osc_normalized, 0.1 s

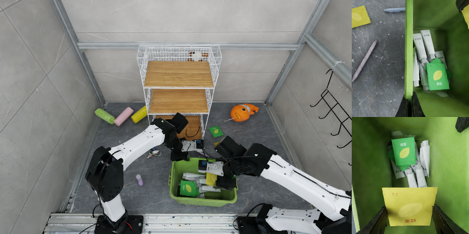R 141 -101 178, 6 33 -94, 99 -16 0, 62. L 239 12 157, -12 -49 -86, -99 6 11, 3. Camera -129 59 883, 65 1 -76, 1 -100 0

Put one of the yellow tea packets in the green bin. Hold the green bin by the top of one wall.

[-0.007, -0.012, -0.022, -0.006, 0.008, -0.007, 0.51, 0.000, 0.000, 0.000, 0.000, 0.000, 0.000, 1.00]
